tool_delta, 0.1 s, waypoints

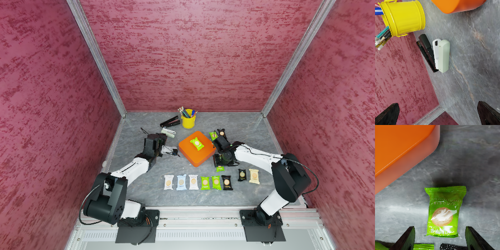R 206 842 410, -4 98 22, 99 1 11, 58. L -144 767 513, 15 55 82, -26 82 -50, 91. Camera 893, 1 77 64, 100 -1 0

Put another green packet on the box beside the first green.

R502505497498502501501 L500501500500500500501
